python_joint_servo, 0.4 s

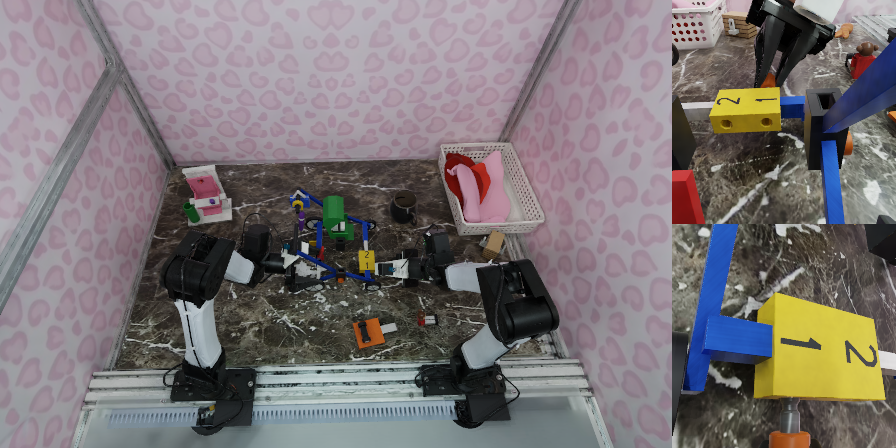R joints 10 91 30 10 -39 -77, 298 -140 45, 36 71 -61, 87 -2 49, 16. L joints -17 113 38 40 71 34, 290 51 72, -1 -98 -19, -100 1 0, 87. Camera -178 11 986, 55 -1 -83, -2 -100 0
right.servo_j([0.182, 1.581, 0.519, 0.167, -0.680, -1.337])
right.gripper.move(0.016)
left.servo_j([-0.295, 1.973, 0.668, 0.707, 1.233, 0.589])
left.gripper.move(0.087)

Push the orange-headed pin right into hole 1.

right.servo_j([0.154, 1.564, 0.513, 0.142, -0.687, -1.374])
right.gripper.move(0.000)
left.gripper.move(0.086)
